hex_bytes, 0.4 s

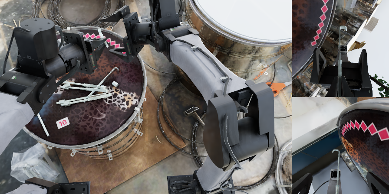R -100 490 390, -91 35 23, 20 84 -50, 92. L -112 458 344, 56 42 72, -12 -81 57, 6. Camera 1038, 1 93 37, 100 -1 0

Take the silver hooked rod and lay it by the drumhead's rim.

7C178C7F77F280681300081B7CB8138588197C6FFF
